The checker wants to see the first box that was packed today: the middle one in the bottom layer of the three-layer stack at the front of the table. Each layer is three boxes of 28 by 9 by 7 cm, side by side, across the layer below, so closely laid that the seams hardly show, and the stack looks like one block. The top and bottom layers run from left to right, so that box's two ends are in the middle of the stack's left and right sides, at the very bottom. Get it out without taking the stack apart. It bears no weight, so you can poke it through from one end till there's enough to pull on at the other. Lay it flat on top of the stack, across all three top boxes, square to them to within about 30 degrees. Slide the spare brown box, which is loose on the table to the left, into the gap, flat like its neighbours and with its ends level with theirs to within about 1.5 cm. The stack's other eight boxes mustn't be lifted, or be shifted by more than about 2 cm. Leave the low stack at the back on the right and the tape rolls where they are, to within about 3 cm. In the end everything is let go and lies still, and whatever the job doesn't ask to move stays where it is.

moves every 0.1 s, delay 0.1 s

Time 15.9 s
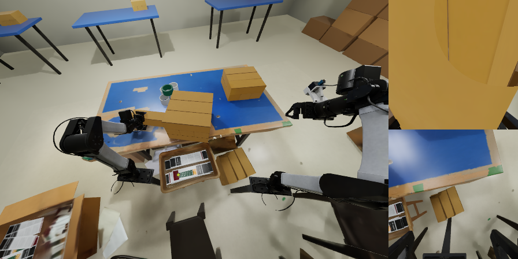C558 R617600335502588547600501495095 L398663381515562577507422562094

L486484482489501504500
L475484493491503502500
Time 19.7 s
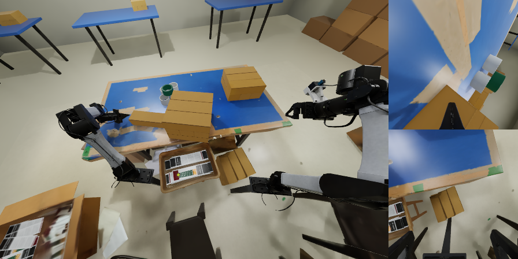C558 R617600335502588547600501495095 L360663392548562562510426566000

L506507499
L506506499
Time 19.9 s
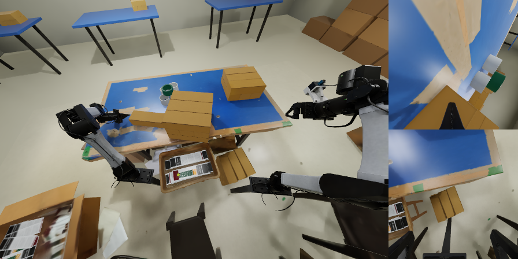C558 R617600335502588547600501495095 L360664392548562562509426566000

L505505500
L502503500
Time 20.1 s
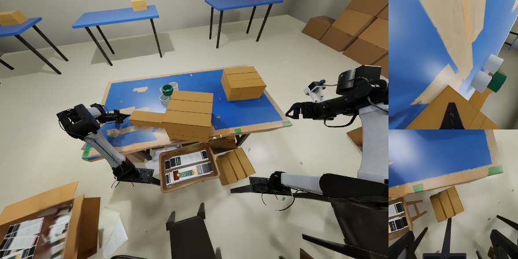C558 R617600335502588547600501495095 L361665392549562562509426567000

hold
L498501500
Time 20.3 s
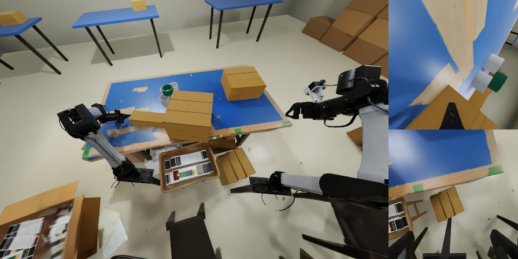C558 R617600335502588547600501495095 L362665392549562562509426567000

hold
hold
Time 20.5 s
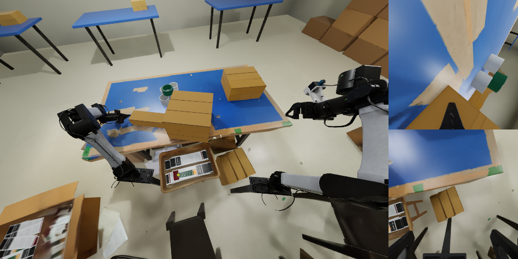C558 R617600335502588547600501495095 L362665392549562562509426567000

L501501487
L504500474
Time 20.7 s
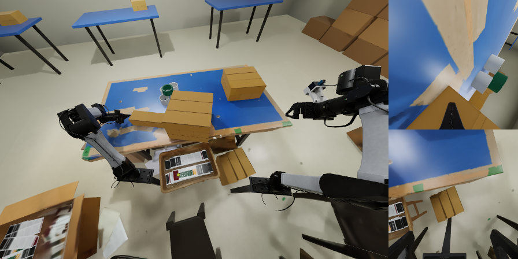C558 R617600335502588547600501495095 L362665392549562561509426567000

L506498463
L502486463503501503500
